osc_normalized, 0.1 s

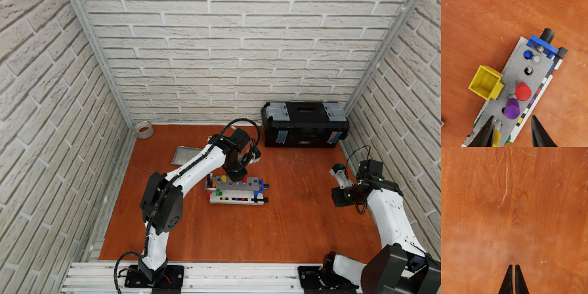R 249 -363 131, 36 7 -93, 17 -99 -1, 3. L 336 5 148, 16 -29 -94, -89 -46 0, 38. Camera -118 80 895, 62 0 -78, 0 -100 1

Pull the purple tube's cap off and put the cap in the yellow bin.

[0.000, 0.000, 0.000, 0.000, 0.000, 0.000, 0.94, 0.000, 0.000, 0.000, 0.000, 0.000, 0.000, 0.19]
